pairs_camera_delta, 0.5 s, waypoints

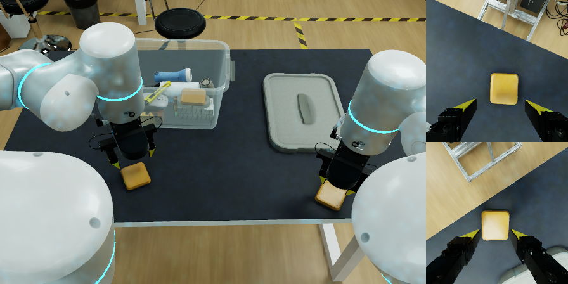R 310 111 891, -1 65 76, -85 -41 34, 54. L -207 44 926, -2 63 77, -89 34 -30, 81. Camera 795, 1 -65 -76

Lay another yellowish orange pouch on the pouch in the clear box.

R: position x=+0 y=+0 z=+0 rotation rx=-0.1 ry=+0.0 rz=+0.0 grip=-1 | L: position x=-1 y=+25 z=+1 rotation rx=-1.1 ry=+1.4 rz=+0.9 grip=+1
